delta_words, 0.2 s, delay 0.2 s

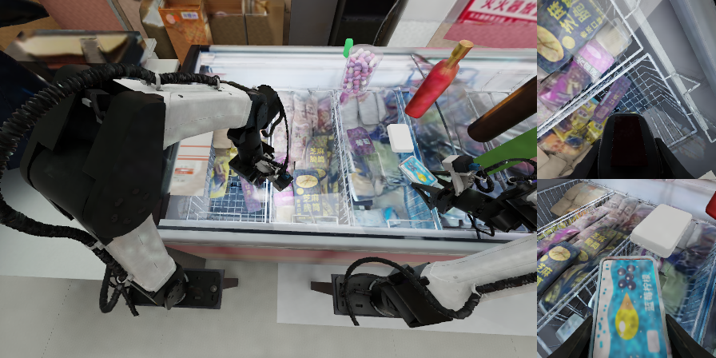R 425 552 253, -46 48 75, 84 -5 55, 60. L -44 526 257, 5 99 -11, -63 -5 -78, 43. Camera 545, -2 90 43, 100 2 0

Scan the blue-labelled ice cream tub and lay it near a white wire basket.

R left 1 down 3 near 2 tipnear 1 close 3 L left 4 down 3 near 5 tipnear 1 tipleft 1 close 24
